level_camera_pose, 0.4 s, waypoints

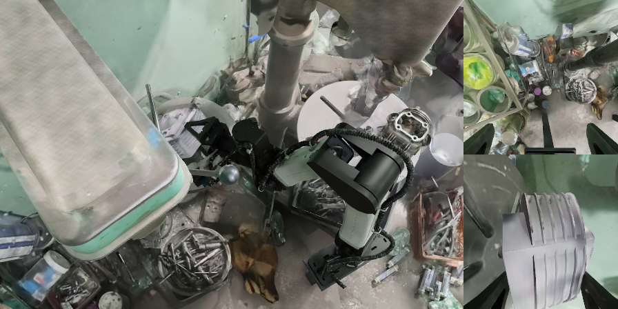R -90 865 437, -83 30 47, -25 -95 16, 74. L -433 663 82, -22 89 40, 87 -1 50, 94. Camera 947, 0 91 41, 100 0 0
R478716359417530547475405516074 L392666270478589540587499550094

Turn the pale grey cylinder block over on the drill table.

R479718358418532547474405519094
